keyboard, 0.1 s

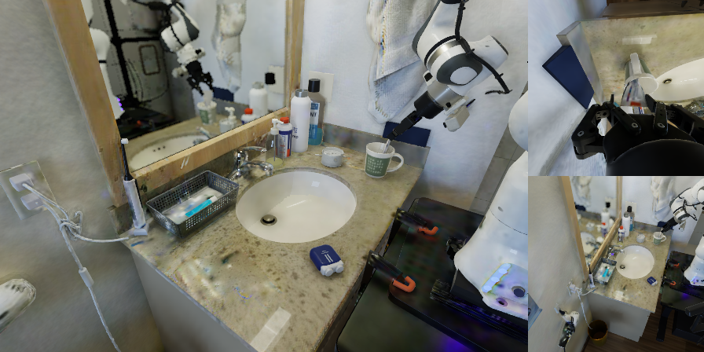R 436 368 889, -42 83 38, -66 1 -75, 72. Camera 516, 0 51 86, 100 1 0

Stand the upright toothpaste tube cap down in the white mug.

> a11 r7 s5 q2 l1 x30
